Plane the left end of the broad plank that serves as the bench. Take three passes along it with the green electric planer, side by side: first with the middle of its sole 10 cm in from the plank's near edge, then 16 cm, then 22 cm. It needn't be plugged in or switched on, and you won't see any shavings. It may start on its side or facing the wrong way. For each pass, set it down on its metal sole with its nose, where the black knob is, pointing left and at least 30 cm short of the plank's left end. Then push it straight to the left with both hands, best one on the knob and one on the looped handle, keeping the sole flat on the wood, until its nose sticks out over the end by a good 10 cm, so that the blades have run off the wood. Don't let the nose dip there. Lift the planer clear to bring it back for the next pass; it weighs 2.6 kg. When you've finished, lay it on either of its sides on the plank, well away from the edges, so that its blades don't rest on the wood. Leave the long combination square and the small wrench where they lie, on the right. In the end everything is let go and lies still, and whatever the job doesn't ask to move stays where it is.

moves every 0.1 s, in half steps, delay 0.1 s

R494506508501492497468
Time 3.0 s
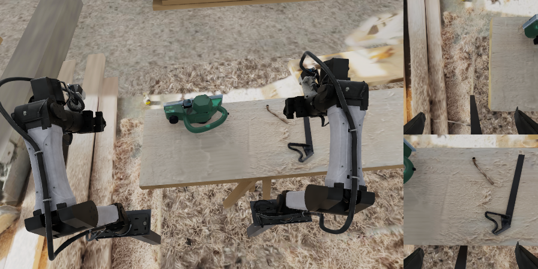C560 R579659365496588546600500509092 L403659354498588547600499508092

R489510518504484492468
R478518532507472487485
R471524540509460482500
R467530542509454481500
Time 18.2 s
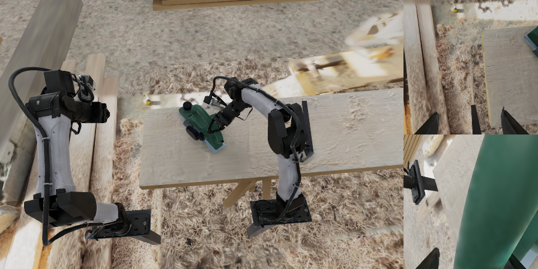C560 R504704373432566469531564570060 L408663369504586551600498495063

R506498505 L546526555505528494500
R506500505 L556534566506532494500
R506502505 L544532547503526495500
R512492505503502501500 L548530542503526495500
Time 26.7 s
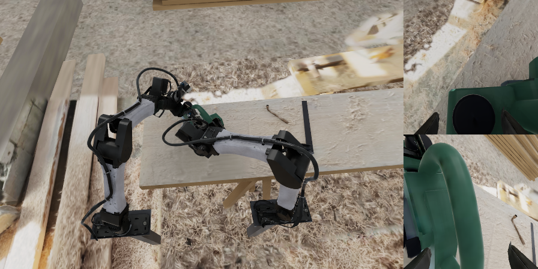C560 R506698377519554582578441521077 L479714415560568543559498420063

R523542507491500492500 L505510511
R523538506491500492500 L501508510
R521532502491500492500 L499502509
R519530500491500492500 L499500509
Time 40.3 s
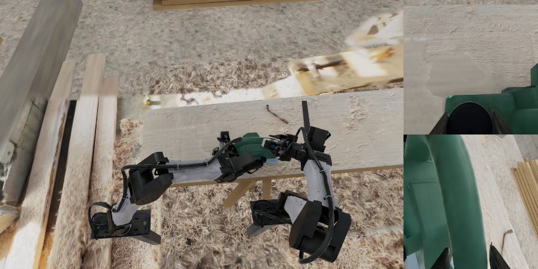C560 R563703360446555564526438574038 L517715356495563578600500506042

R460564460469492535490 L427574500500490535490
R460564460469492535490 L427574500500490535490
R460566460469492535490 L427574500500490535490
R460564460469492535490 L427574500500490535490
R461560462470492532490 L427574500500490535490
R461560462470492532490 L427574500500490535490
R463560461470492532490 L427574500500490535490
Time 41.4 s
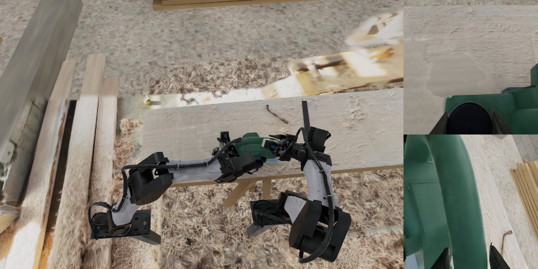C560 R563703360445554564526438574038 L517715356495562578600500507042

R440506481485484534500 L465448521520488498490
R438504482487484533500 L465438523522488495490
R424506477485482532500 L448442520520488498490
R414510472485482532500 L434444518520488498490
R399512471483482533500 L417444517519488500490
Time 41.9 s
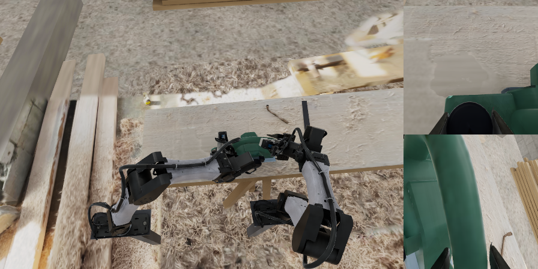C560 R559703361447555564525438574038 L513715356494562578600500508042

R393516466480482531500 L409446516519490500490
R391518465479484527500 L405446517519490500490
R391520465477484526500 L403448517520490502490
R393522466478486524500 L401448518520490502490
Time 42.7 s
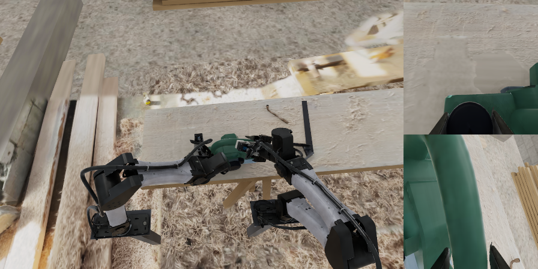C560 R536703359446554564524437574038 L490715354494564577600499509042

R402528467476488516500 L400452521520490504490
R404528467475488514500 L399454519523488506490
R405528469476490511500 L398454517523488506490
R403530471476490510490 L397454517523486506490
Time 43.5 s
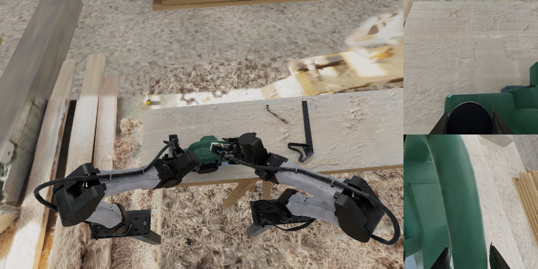C560 R513703357444554563524438574038 L467715352496566575600499507042

R408532474479494506490 L394458516523484506490
R409532476481494506490 L394460516523484506490
R411532475480494504504 L394460516521484506490
R413532477480494504500 L396460515521484506490
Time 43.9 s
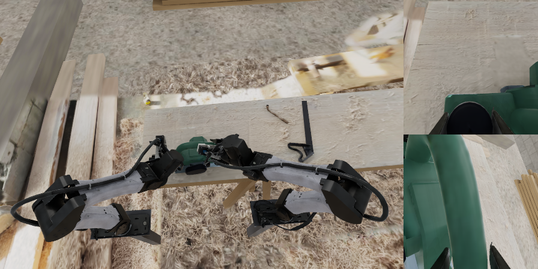C560 R501703356444554562524438575039 L455715351496566575600499506042

R413532477482496503490 L396460515521482506490
R414532478484496503490 L396460515521482506490
R414534478484496503504 L396460515521482506490
R415538476484496503500 L396458515521482508490
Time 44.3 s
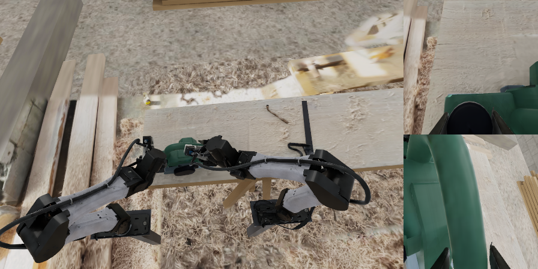C560 R489703355444555562524439576039 L443714351496566575600498506042

R417544475482496501490 L396456515523482507490
R420554472479496498490 L395450518523482507490
R422564470478496496504 L395444518526482509490
R427576466475496495500 L395440520526484511490
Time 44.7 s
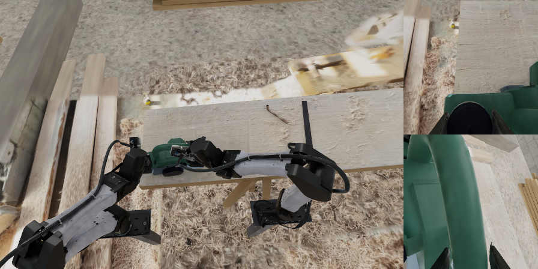C560 R477703355443555561524440576039 L431714350496566575600498507042

R430586463474496491490 L396434522529486512490
R432592462472496492490 L398432523527486513490
R436596461474496489504 L400430522527488513490
R461596462474496489500 L425430523529488512490
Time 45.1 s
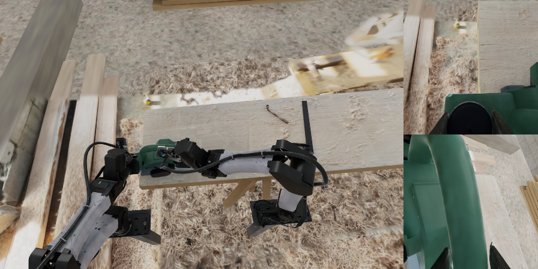C560 R465703354442555560524441577039 L419714349496567574600499507042

R463598461476498489490 L429432522529490512490
R465598463475498487490 L432432523529490512490
R462598464475496487504 L427432522527490513490
R477600465475496487500 L443432524527490513490
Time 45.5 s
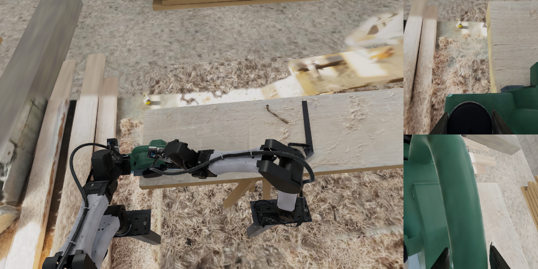C560 R457703353442555560524441577039 L411714348496566575600499507042

R481600466476496489490 L449434524527492513490
R483600465477496488490 L449434526527492513490
R482602468477496486504 L449434526525492513490
R484602467477496486500 L451434525525492513490
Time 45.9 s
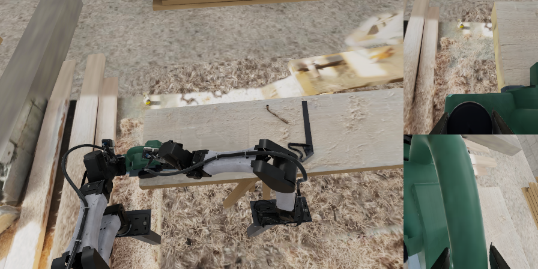C560 R454703353442555560524441577038 L408714348496566575600499506042

R484602469477496486500 L451434525525492513490
R484602469477496486490 L451434525523492514490
R484602469477496486490 L451434525523492514490
R491602469477496486504 L458434528523492514490
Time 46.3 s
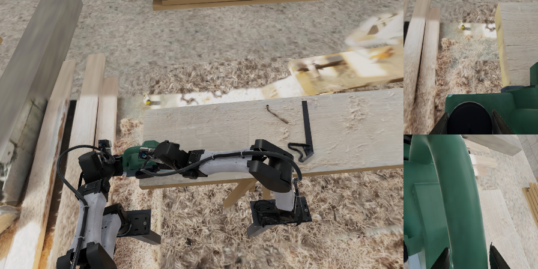C560 R451703353442556560524442577038 L406714348496565576600499506042

R494602468477496488500 L462434526523492514490
R499602469477496488500 L467434527523492514490
R499604469477496486500 L467434527523492512490
R499604469477496486500 L467434527523492512490
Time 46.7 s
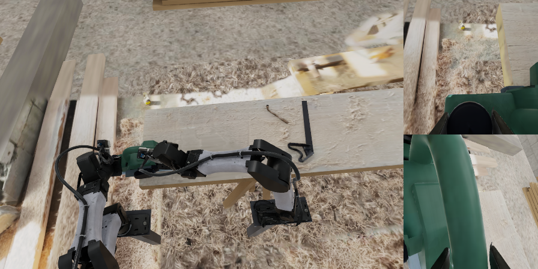C560 R451703352443556560524442577038 L405714348496565576600499506042

R499602469477496488500 L467434527523492512490
R499602469477496488500 L468434527523492512490
R499604469477496486500 L468434527523492512490
R499604469477496486500 L467434527523490512490
R499604471477496488500 L467434527523490514490
R499602471477496488500 L467434527523490512490
R499604469477496488500 L468434527523492512490
R499604469477496488500 L468434527523492512490
R501604470477496486500 L468434527523492512490
R501604470477496486500 L467434527523490512490
R499602469477496488500 L467434527521490514490
R499602469477496488500 L467434527521490514490
R499604469477496488500 L468434527523492512490
R499604469477496488500 L468434527523492512490
R501604468477496486500 L468434527523492512490
R501604470477496488500 L467434527523490512490
R499602469477496488500 L467434527521490512490
R501604468477496486500 L467434527523490512490
R499604469477496488500 L468434527523492512490
R499602469477496488500 L468434527523492512490
R501604468477496488500 L468434527523492512490
R497574478482496489490 L473426529520492511490
R497544484487498491490 L479418534518494509490
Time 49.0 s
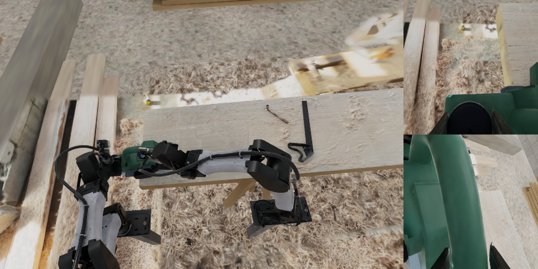C560 R451704352443556560524442577038 L405714348496565576600499506042

R493520490490498495490 L484410536518496509490
R492500494495500497490 L487404540519498509490
R489482499498500501490 L488398541523496507490
R486468502501500504490 L489394545525496507490
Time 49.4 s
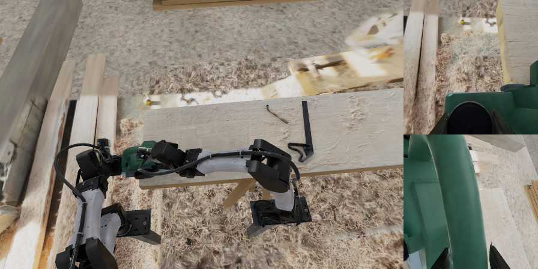C560 R451703352445559559523442579038 L405714347497570571600499506042

R485460507504500507490 L489392547529498506490
R483452507507500508490 L488390550531500507490
R481444508507500510490 L491386551533500506490
R480440510508500512490 L491384553534500508490
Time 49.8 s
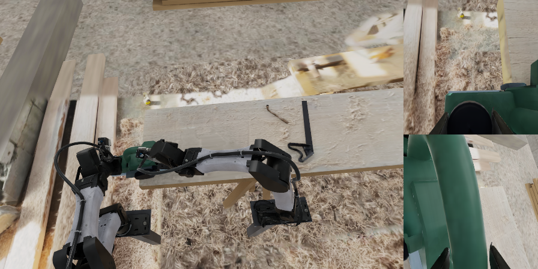C560 R452703352447561559522442579038 L406714347497573568600498507042

R480436510510500514490 L489382554536500508490
R478432509510500514490 L490382555538502509490
R478430509509500516490 L492380555538502509490
R476428510509500516490 L492382555538502509490
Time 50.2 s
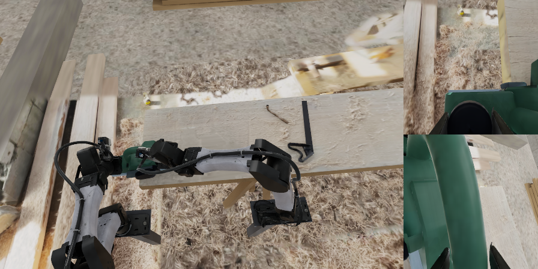C560 R452703352447561559521441578038 L406714347497574567600497508042

R476428510509500516490 L492382555538504509490
R476426510510500518490 L492382555538504509490
R476424510510500518490 L492382555538504509490
R475428508510500518490 L493384552538504509490
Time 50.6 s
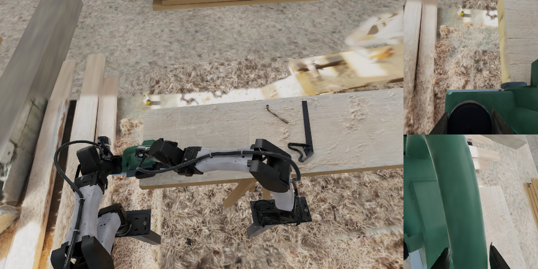C560 R452702353448561560521441578038 L406713347497574567600497508042

R475428508508500519490 L493386552536504510490
R475430508508500519490 L493386552536504510490
R475430508508500519490 L493386552538504509490
R477430507508500519490 L493388552538504509490
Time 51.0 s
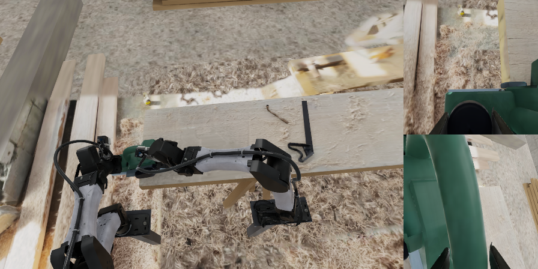C560 R452701353448561560520440578038 L406713347497574567600497508042

R477430507508500519490 L493388552538504509490
R477430507508500519490 L493388552538504509490
R475430508508500519490 L493388552538504509490
R475430508508500519490 L493388552538504509490
R476436505508500519490 L494394550536504510490
R479446500503498518490 L496408541531504507490
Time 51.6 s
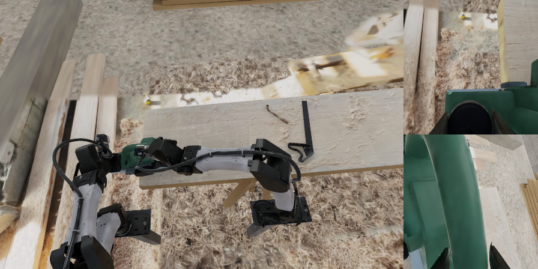C560 R451698355448558563522438575038 L405709350495571570600499508042

R482456495499496517490 L499424530526504504490
R482464491496496516490 L503436524521504502490
R482466491496496516490 L503438524521504502490
R482466491496496514490 L503438524521504502490
R484466490496496514490 L503438524521504502490
R491464492496496516490 L510438524521504502490
R501464496496496516490 L518438526521502502490
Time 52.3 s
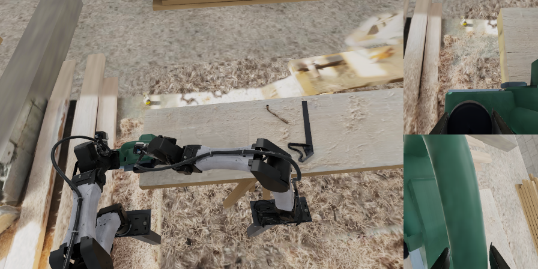C560 R451697356448556565523437574038 L405707351494570572600500508042

R523464499495494516490 L535442527521500502490
R544468499495494516490 L554450525518500499490
R562474498493490517490 L568460523516498497490
R566478496493488517490 L571468520513494496490
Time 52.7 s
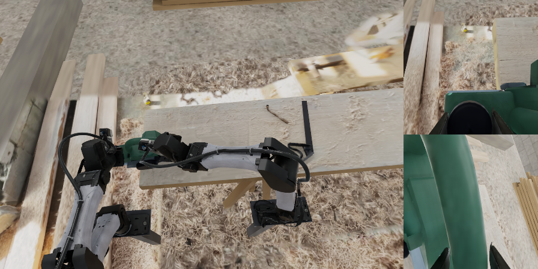C560 R459695358449555566525436573038 L412703354492566575600503507042

R570478502492488515490 L569470521512490498490
R547478498492488515490 L548472519510490499490
R548480500494488514490 L544476522510488499490
R555484502495490516490 L549476523509486501490
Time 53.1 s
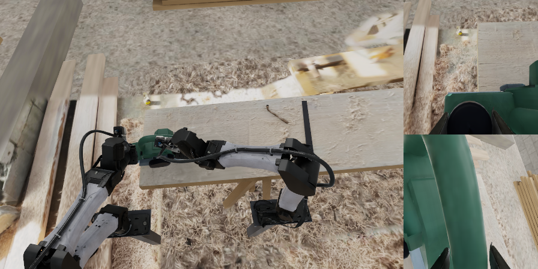C560 R470693360447555564525438574038 L424702355493564577600502507042

R570484503495490516490 L560480523509486503490
R551484501495490516490 L539478519509484503490
R549482502496488516490 L536476520512484505490
R554484504496490516490 L541476523513482507490
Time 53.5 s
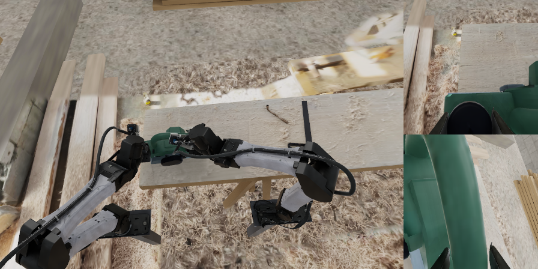C560 R484693362446555563525438575038 L438702358494564577600501507042

R569486506495490516490 L554478525511482509490
R549486502496490516490 L534478521511482509490
R546486500496488516490 L531478520513482509490
R551488501496488516490 L536478520514480510490
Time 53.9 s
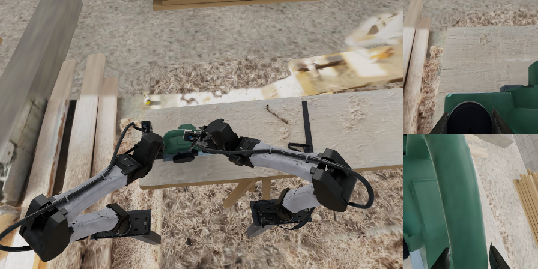C560 R495692364445555563525438575038 L448701360495563577600500506042

R564490503496488516490 L549480524514480512490
R542488500496488516490 L527480519514480512490
R537488497497488518490 L522478518514480512490
R542488500497486518490 L527478519515480514490
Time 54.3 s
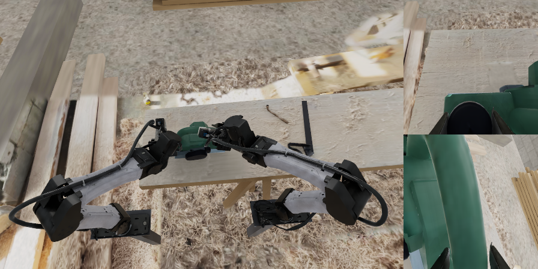C560 R507691366445555563525438575038 L461701363495563578600500506042

R559488503497486518490 L543478522517480514490
R537484497497486518490 L525478520517480514490
R532484496500484519490 L520478517517478516490
R537484499498482520490 L522478518518478517490
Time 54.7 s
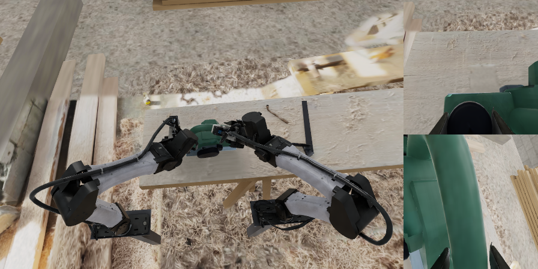C560 R519691368446555564525439575038 L473700365496563578600500505042

R551484501500482519490 L538480522519478515490
R529482497500482521490 L519480519519480515490
R524480495501480523490 L514478517520480517490
R529478497501478523490 L520476517520478519490
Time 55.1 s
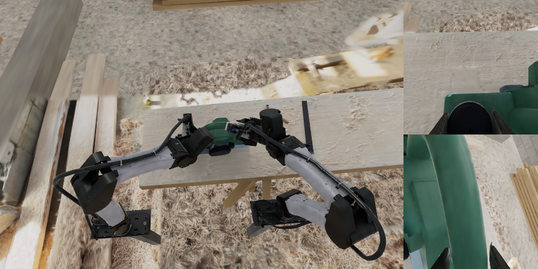C560 R531691371446555564525438575038 L485701367496563578600500505042

R543476497501478525490 L536478522520480519490
R522474495503478524490 L516478518520480517490
R517470495504476526490 L512478519522480518490
R520466496504474528490 L519474519522480518490
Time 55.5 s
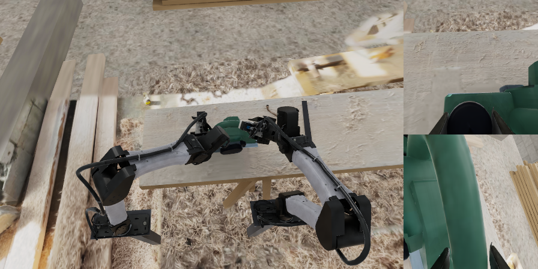C560 R543692372446555564526439575038 L497701369496564577600501505042

R523464499504472528490 L524476522522480518490
R524458503507470529490 L526476523524478518490
R522450510510468532490 L525472528526478517490
R499444509512468532490 L504468528528478516490
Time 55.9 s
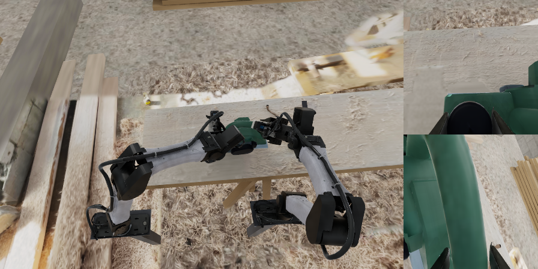C560 R559694373447557564528441576038 L512703371497565576600501503042

R479462506514466533490 L485488526529478518490
R466484504514466538490 L469506520529476520490
R458510500507468537490 L461530516526478523490
R453534489500472540490 L455552512520482525490
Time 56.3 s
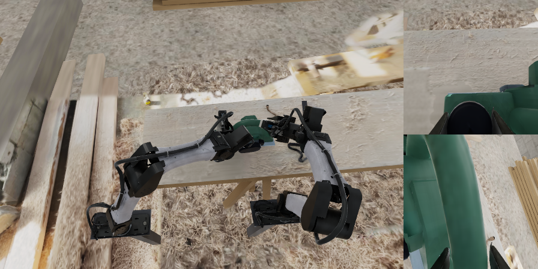C560 R562695376447554565524436573038 L516706373496562578600499506042

R452552473485478540490 L447568498509486531490
R449558463475480541490 L440574489504488534490
R448540462477482541490 L436558488504488534490
R446534462479484540490 L432552490507488537490
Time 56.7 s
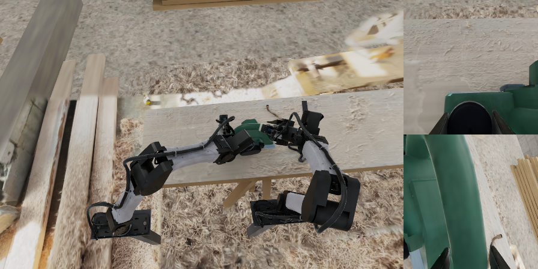C560 R563703375448557563524438575038 L517714372497566575600499505042

R450542459475486541490 L427558489506490540490
R450552455471488540490 L427566487505490542490
R452560452466488540490 L424574486503490543490
R452562452466490540490 L424576484503490543490
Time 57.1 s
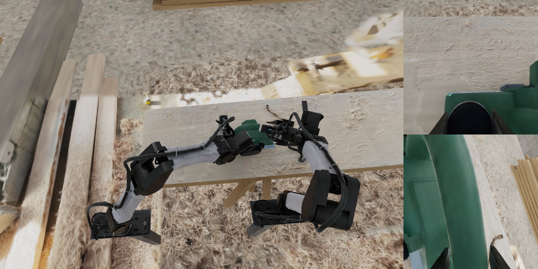C560 R563703376447557564524438575038 L517714372497565576600499506042

R453566450464490540490 L424580484501492544490
R452572446462490539490 L423584482502492546490
R453578443460492540490 L421588481500492546490
R453582441457492538490 L421592481500492546490
R454588439455492539490 L420596479498492547490
R454588439455494539490 L420596479498492547490
R454588439455494539490 L420596479498492547490
R454588439455494537490 L420596479496492547490
R456588438455494537490 L420596479496492547490
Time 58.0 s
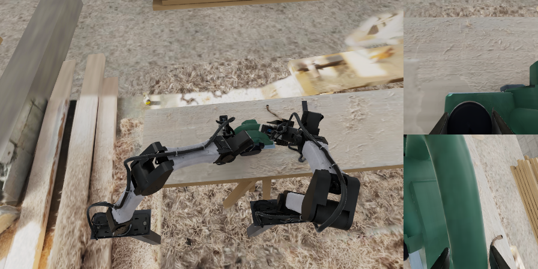C560 R563703376447556564524438575038 L517714372497565576600499506042

R456588438455494537490 L420596479496492547490
R456588438455494537490 L420596479498492547490
R456588438455494537490 L420596479498492547490
R456588438455494537490 L420596479496492547490
R456586438457494536490 L420596479496492547490
R456586438456494534490 L420596479496492547490
